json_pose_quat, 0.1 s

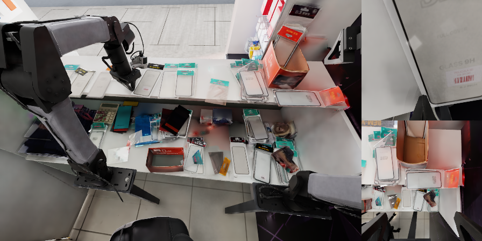R 273 -354 226, 49 -2 -87, 0 -100 2, 92. L 345 277 16, 0 1 -100, -42 -91 -1, 0. Camera -83 -8 474, 52 11 -84, 12 -99 -6
{"right": {"position": [0.273, -0.354, 0.226], "rotation": [0.009, 0.967, 0.005, 0.254], "gripper": 0.092}, "left": {"position": [0.345, 0.277, 0.016], "rotation": [0.003, -0.976, 0.217, 0.001], "gripper": 0.000}}

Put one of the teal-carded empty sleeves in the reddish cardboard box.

{"left": {"position": [0.366, 0.292, 0.038], "rotation": [0.000, -0.974, 0.225, -0.009], "gripper": 0.041}}
